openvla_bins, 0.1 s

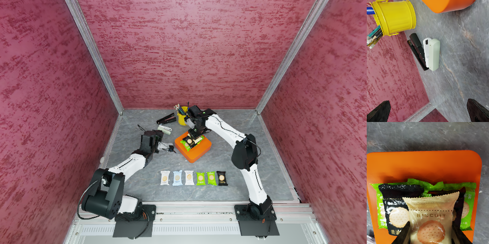R 72 90 937, -14 49 86, 78 -49 40, 41. L -153 99 916, 14 -28 95, -27 91 30, 91. Camera 893, 1 -64 -77

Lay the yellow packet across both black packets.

128 128 128 128 128 128 112 128 128 128 128 128 128 254
